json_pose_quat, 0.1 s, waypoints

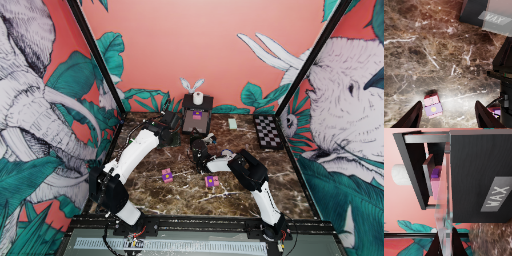R 467 45 150, 99 11 -1, -1 0 -100, 8. L 343 165 193, 41 -5 -91, 10 -99 10, 69. Camera -115 53 863, 64 1 -77, 2 -100 1
{"right": {"position": [0.467, 0.045, 0.150], "rotation": [0.526, -0.530, 0.473, -0.469], "gripper": 0.008}, "left": {"position": [0.343, 0.165, 0.193], "rotation": [0.036, 0.976, 0.060, 0.208], "gripper": 0.069}}

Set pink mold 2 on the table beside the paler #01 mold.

{"right": {"position": [0.438, 0.046, 0.170], "rotation": [0.524, -0.528, 0.472, -0.473], "gripper": 0.000}, "left": {"position": [0.407, 0.123, 0.248], "rotation": [0.037, 0.949, 0.003, 0.312], "gripper": 0.071}}
